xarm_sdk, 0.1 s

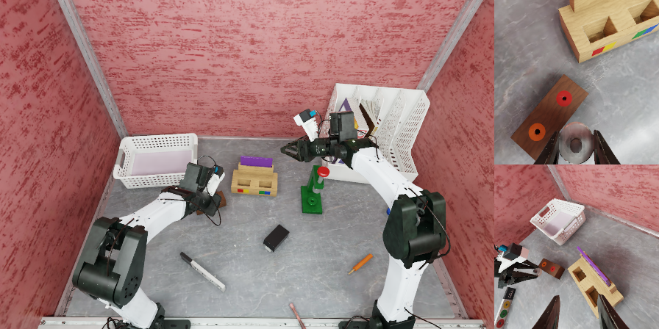R 483 -72 236, 37 81 -45, 74 -55 -39, 40. L 377 167 86, 50 -28 -82, -48 -88 1, 33. Camera -128 71 884, 64 -2 -77, 0 -100 2
right.set_servo_cartesian([483.5, -72.2, 236.4, -139.3, -53.6, 18.7])
right.set_gripper_position(368)
left.set_servo_cartesian([376.8, 166.9, 86.3, 179.5, -34.9, -28.3])
left.set_gripper_position(300)

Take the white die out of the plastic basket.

right.set_servo_cartesian([490.9, -69.0, 202.1, -134.9, -52.5, 24.2])
right.set_gripper_position(361)
left.set_servo_cartesian([359.6, 132.9, 92.0, 180.1, -39.9, -32.8])
left.set_gripper_position(0)
